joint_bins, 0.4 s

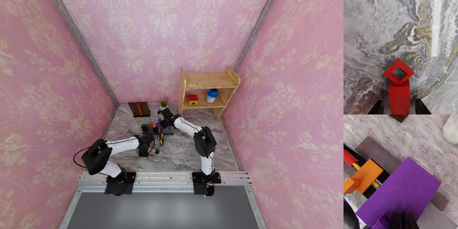R joints 39 111 89 -32 -1 -1, 391 17 135, 42 38 -82, 66 -75 -1, 7. L joints -42 89 44 -45 -1 53, 172 152 17, 0 0 -100, -100 9 0, 40. Camera -111 -54 898, 62 0 -79, 0 -100 0

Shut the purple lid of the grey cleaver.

128 128 129 128 126 127 19 128 128 128 128 128 128 107
